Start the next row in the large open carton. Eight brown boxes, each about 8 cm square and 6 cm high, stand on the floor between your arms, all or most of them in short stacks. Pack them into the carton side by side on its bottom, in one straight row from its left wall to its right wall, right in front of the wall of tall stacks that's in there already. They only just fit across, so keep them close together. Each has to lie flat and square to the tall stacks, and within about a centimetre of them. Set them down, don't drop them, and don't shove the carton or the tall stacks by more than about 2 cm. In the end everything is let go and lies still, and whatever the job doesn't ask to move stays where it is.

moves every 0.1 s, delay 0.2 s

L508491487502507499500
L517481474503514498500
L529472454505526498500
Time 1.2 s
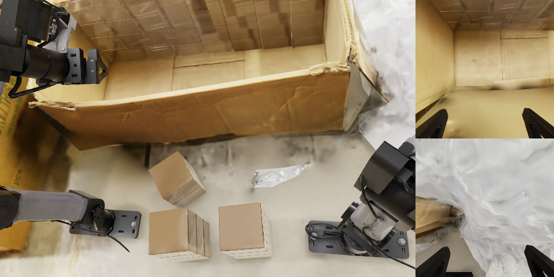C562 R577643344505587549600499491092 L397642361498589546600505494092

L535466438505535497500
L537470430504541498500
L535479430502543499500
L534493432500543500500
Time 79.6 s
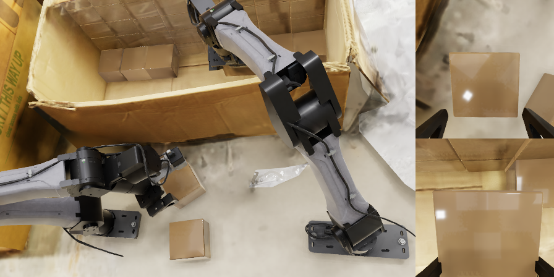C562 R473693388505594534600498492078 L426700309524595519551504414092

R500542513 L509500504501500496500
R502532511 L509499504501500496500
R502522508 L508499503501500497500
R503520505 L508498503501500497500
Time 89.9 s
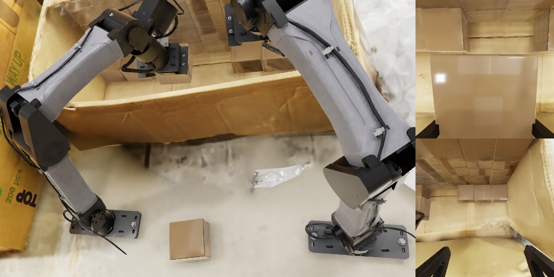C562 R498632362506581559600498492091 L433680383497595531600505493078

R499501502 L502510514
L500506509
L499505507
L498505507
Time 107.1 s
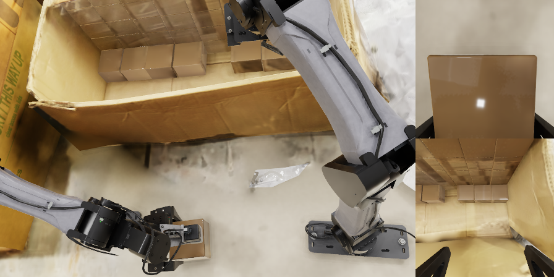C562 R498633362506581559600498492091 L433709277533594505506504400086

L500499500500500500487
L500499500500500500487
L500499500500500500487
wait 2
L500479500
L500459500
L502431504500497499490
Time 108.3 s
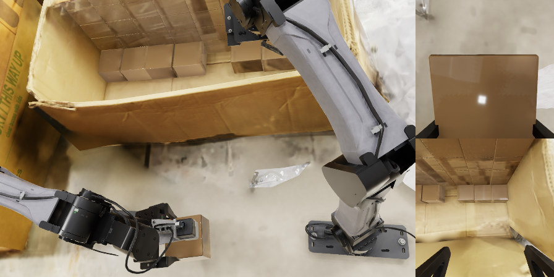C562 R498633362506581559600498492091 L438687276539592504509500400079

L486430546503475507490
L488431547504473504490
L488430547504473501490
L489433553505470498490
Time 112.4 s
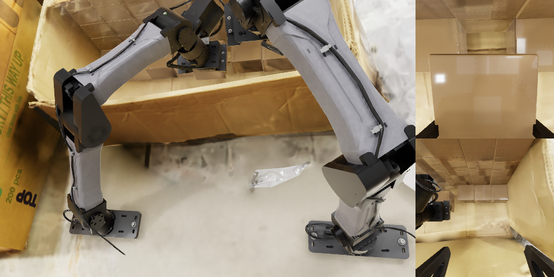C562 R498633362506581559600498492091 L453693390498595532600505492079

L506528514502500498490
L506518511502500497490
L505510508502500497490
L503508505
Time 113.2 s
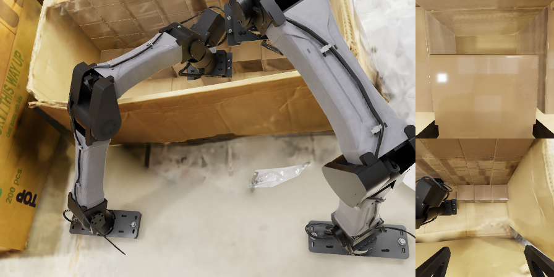C562 R498633362506581559600498492091 L454708396499594533600504492079

L500504500499500500511
L499504499
L500503499
L500502499
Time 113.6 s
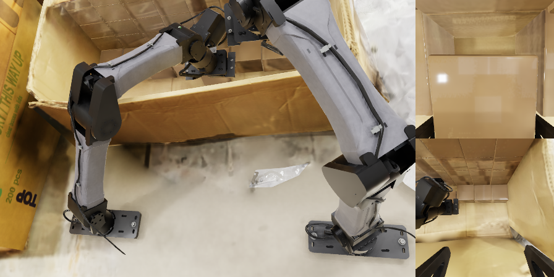C562 R498633362506581559600498492091 L455708396499594533600503492092

hold
hold
L500492496
L499484493
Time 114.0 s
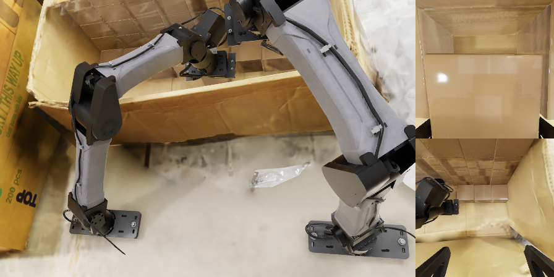C562 R498633362506581559600498492091 L454709396499594533600504492092

L499479485
L498473478
L498472473
L499469472
L503471479
L503476485
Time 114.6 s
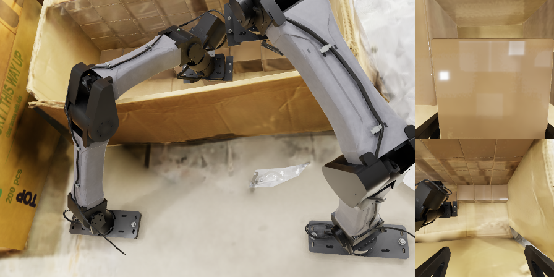C562 R498633362506581559600498492091 L453708393498595531600505492092

L501480490
L499482491
L499482491
L499482492
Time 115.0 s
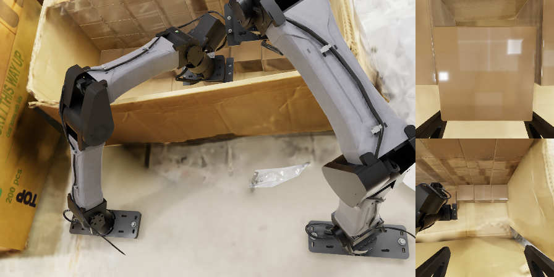C562 R498633362506581559600498492091 L454706390499595532600504491092

L499483493
L500487495
L499495497
L498502499
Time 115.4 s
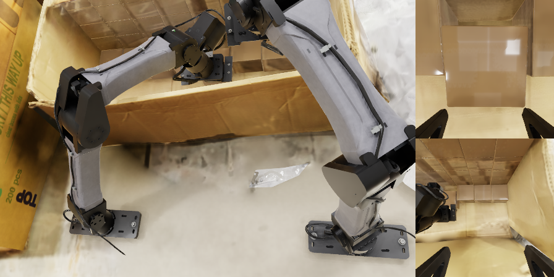C562 R498633362506581559600498492091 L454702389500595533600502492092

L497504500
L498503501
L499503501
L499502501
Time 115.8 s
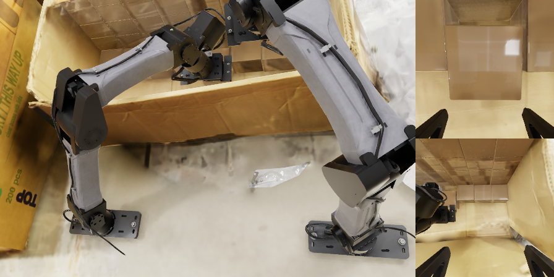C562 R498633362506581559600498492091 L454701388500595533600503492092

L500502501
L500502501
L500502501
L500502501
L500502501
L500502501
L500502501
L500502501
L500502501
L500502501
L500502501
L501507500500500500460
L501512499500500500460
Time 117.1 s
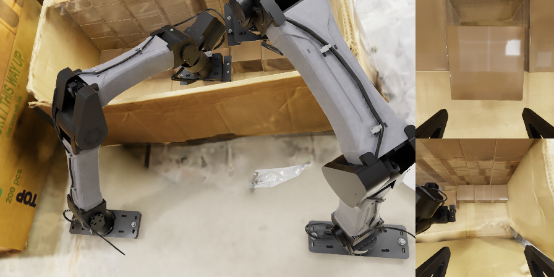C562 R498633362506581559600498492091 L453701388500594533600503493092

L500518498500500501470
L501522499500500500490
L504520502502500499495
L506518504
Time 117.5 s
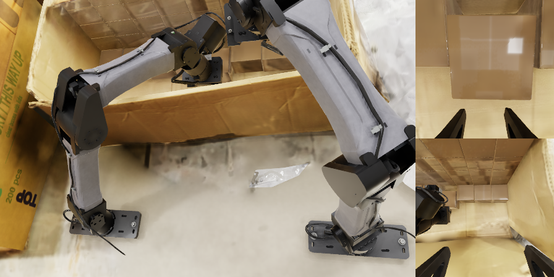C562 R498633362506581559600498492092 L452704387498595531600505493046

L507512511504500498500
L508507519505500498500
L508504526507500498500
L508500532509501497500
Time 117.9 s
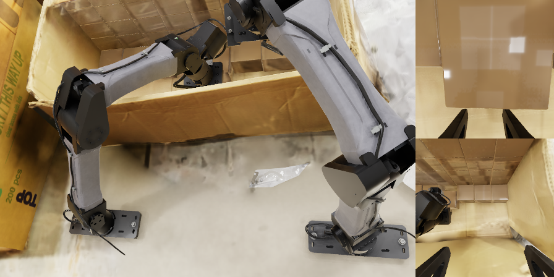C562 R498633362506581559600498492092 L451708386497595531600506493043

L509495534510501496500
L507492535510501496500
L506493532509500497500
L506494527508500497500
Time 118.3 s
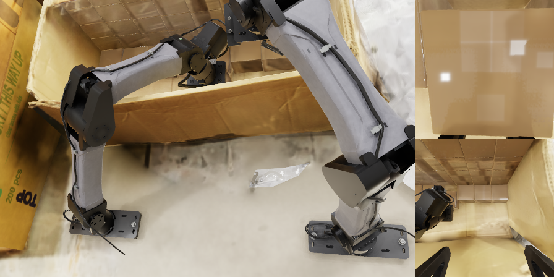C562 R498633362506581559600498492092 L453711391497594534599506492043

L506495521506500497500
L505495518505500497500
L505494517505500497500
L505494516505500497500
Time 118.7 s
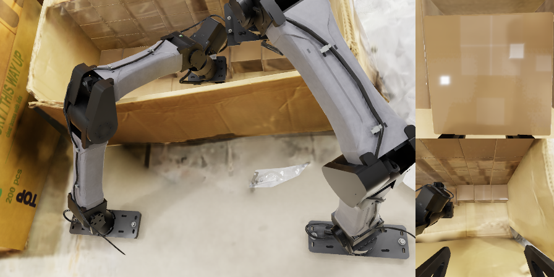C562 R498633362506581559600498492092 L453710394497593536600506492043

L505495515505500497500
L505495515505500497500
L504495513504500498500
L503496509503500499500
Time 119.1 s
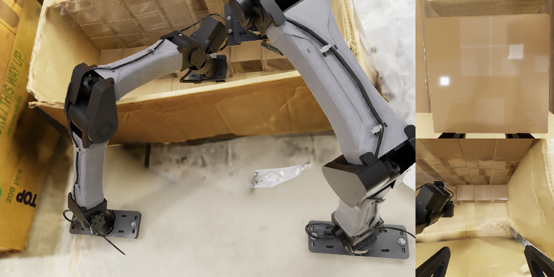C562 R498633362506581559600498492092 L454710395498593538600505492043

L502498504
hold
hold
hold
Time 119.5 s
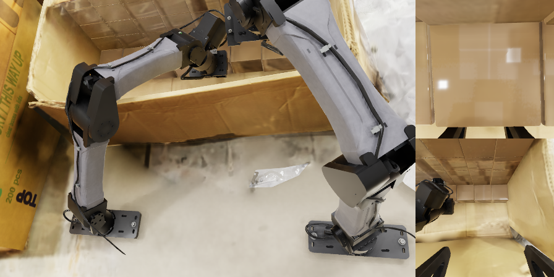C562 R498633362506581559600498492092 L455709398500591541600504492043

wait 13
L498486490498500500500
L498472480495500500500
L497449468494500500500
L497425458495500499500
L501403454498500497540
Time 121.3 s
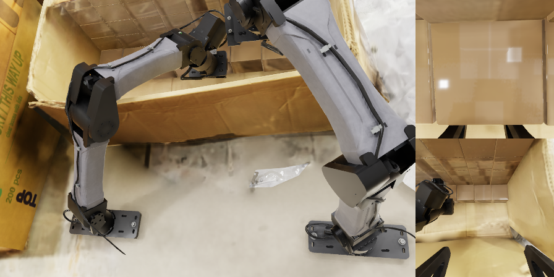C562 R498633362506581559600498492092 L454709397498592539600506492043

L501395452499499496540
L497399453501498497530
L490409452500498499510
L485418455502498501506
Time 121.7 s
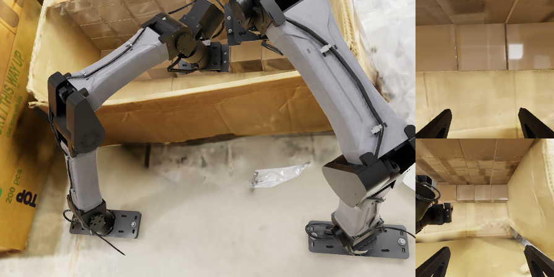C562 R498633362506581559600498492092 L456685387501592539599503490085

L484419459505497502500
L483426465507497502500
L482432470509497501500
L481448476507497502500
